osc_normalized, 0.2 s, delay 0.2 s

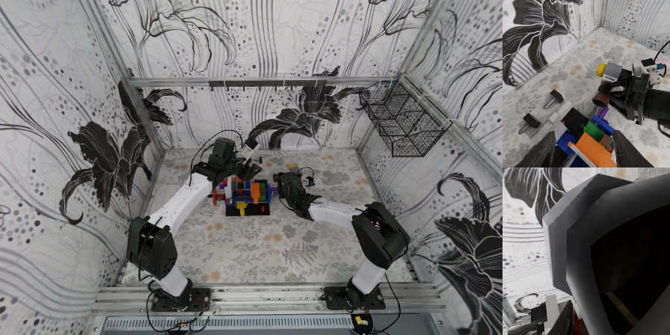R 434 -75 153, 90 15 -41, -40 -11 -91, 30. L 403 47 273, 52 -66 -54, -79 -62 0, 55. Camera -129 58 895, 64 0 -77, -1 -100 -1

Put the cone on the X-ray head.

[-0.012, 0.014, -0.006, 0.000, 0.000, 0.000, 1.00, 0.000, 0.000, 0.000, 0.000, 0.000, 0.000, -0.18]
